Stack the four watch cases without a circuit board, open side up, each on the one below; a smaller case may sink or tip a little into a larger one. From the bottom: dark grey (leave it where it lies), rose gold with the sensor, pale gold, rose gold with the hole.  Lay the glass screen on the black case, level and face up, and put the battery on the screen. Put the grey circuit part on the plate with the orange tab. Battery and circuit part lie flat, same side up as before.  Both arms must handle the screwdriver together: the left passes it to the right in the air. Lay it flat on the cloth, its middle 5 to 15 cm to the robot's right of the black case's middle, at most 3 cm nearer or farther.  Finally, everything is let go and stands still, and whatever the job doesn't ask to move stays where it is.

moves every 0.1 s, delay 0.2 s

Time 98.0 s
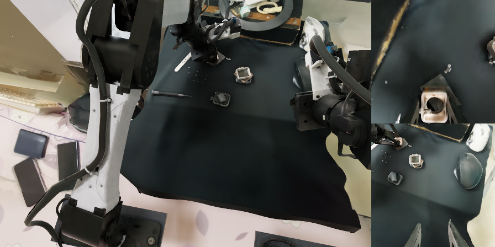C569 R549634311490581557599504512033 L507671367541591509519501402035

L513419507509493497500
L520422496507487498500
L526446480502483499500
L530472469499483500500
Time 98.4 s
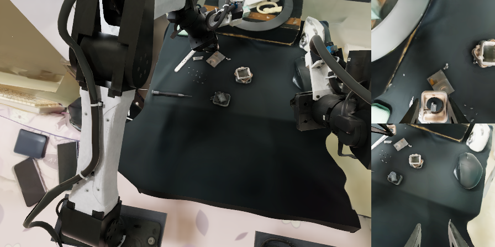C569 R549634311490581557599504512033 L509653368541590515524505403035

L525490470498483500500
L521499470497482501500
L519497475498482500500
L519493478500483500500
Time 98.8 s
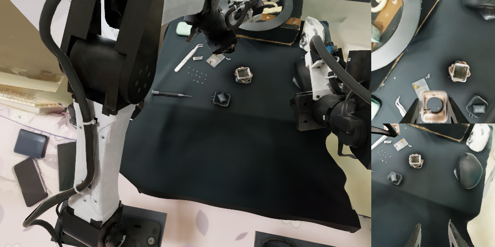C569 R549634311490581557599504512033 L519651357537592517537502407035

L514487487502487499500
L509490493502488499500
L507493497503489498500
L506495497503490499500
